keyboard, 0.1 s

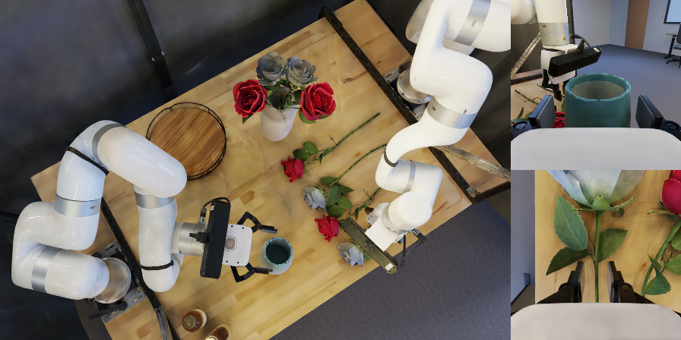R 348 1218 179, 0 100 0, -70 0 72, 28. L 50 1068 102, 99 3 -13, -13 0 -99, 88. Camera 1258, 0 96 28, 100 0 0

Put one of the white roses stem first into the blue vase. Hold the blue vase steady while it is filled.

R> f1 x1 L> d1 f2
